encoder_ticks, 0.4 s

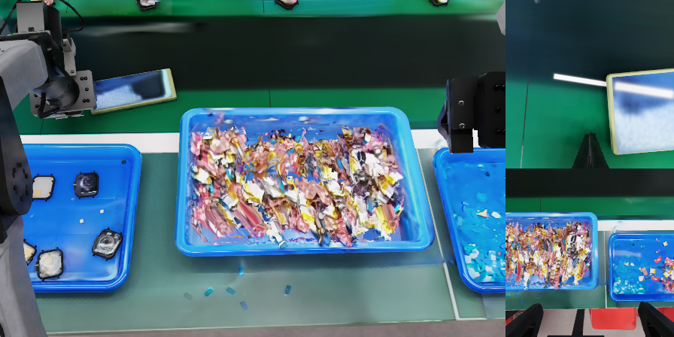R joints -13 77 99 -84 -5 -13, 277 -262 318, 48 -1 -88, 1 -100 2, 92. L joints 9 132 99 -35 1 -1, 517 293 9, 36 5 -93, 15 -99 1, 0. Camera 0 1 715, 48 -3 -88, -1 -100 3
1897,2919,3176,1094,1989,1902,92,2146,3550,3175,1646,2055,2035,0

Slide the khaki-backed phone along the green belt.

1897,2919,3176,1094,1989,1902,92,2123,3551,3175,1646,2058,2039,0
